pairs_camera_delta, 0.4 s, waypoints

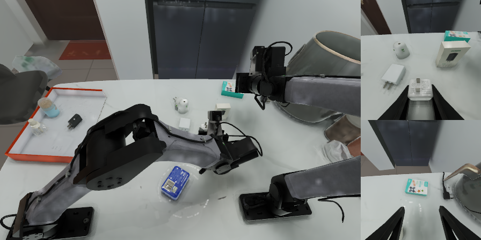R 253 -143 644, 9 -28 96, 100 4 -9, 68. L 94 38 635, -11 -47 88, 99 -2 12, 39. Camera 563, 4 -61 -79

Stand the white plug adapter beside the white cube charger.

R: position x=+0 y=+0 z=+0 grip=-1 | L: position x=+5 y=+3 z=+1 rotation rx=+4.5 ry=+0.6 rz=-0.9 grip=-6
